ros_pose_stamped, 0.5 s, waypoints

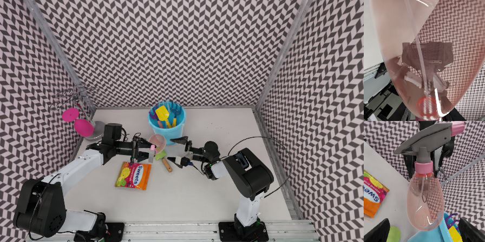R 300 1 192, 18 98 8, 59 -17 79, 89. L 274 77 224, 3 -97 -24, 59 -18 79, 39. Camera -107 -58 881, 64 1 -77, 0 -100 -1
right_pose: {position: {x: 0.2996, y: 0.0007, z: 0.1916}, orientation: {x: -0.274, y: -0.621, z: -0.714, w: 0.171}}
right_gripper: {position: 0.0890}
left_pose: {position: {x: 0.2742, y: 0.0766, z: 0.2243}, orientation: {x: 0.748, y: 0.252, z: -0.179, w: 0.588}}
left_gripper: {position: 0.0393}

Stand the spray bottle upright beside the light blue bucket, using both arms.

right_pose: {position: {x: 0.3062, y: 0.0505, z: 0.2014}, orientation: {x: -0.270, y: -0.623, z: -0.715, w: 0.165}}
right_gripper: {position: 0.0895}
left_pose: {position: {x: 0.2749, y: 0.0766, z: 0.2223}, orientation: {x: 0.748, y: 0.258, z: -0.178, w: 0.585}}
left_gripper: {position: 0.0341}
